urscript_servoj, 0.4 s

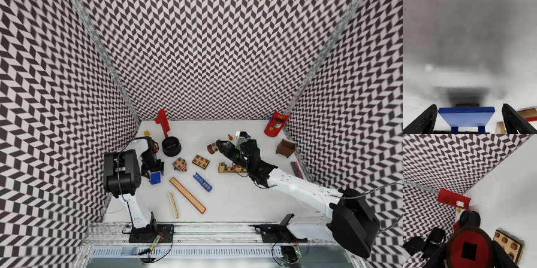R joints 39 81 48 16 3 60, 355 -29 216, 77 56 -30, 9 -57 -81, 51. L joints 8 112 74 -69 3 -5, 276 341 21, -30 -10 -95, 26 -97 2, 77. Camera -44 66 797, 63 1 -78, 0 -100 -1
servoj([0.6752, 1.4180, 0.8438, 0.2763, 0.0527, 1.0388]) # right
rq_move(112) # right
servoj([0.1466, 1.9557, 1.2930, -1.2059, 0.0527, -0.0930]) # left
rq_move(40) # left

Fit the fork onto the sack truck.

rq_move(226) # right
servoj([0.1452, 1.9508, 1.2771, -1.2247, 0.0379, -0.0905]) # left
rq_move(38) # left
